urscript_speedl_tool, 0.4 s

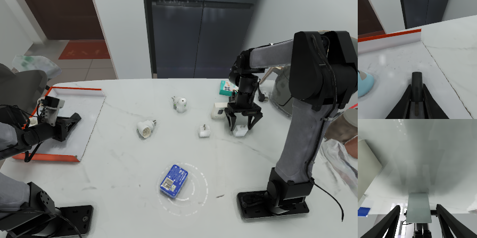R 256 528 373, 4 90 -43, 100 0 9, 71. L -386 539 389, 31 51 80, 93 -1 -36, 20. Camera 563, 3 79 61, 100 -4 0

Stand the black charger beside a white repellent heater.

speedl(in_tool([-0.001, 0.000, -0.002, 0.00, 0.00, 0.00]), a=5) # right
rq_move(52) # right
speedl(in_tool([0.000, 0.000, 0.000, 0.00, 0.00, 0.00]), a=5) # left
rq_move(216) # left
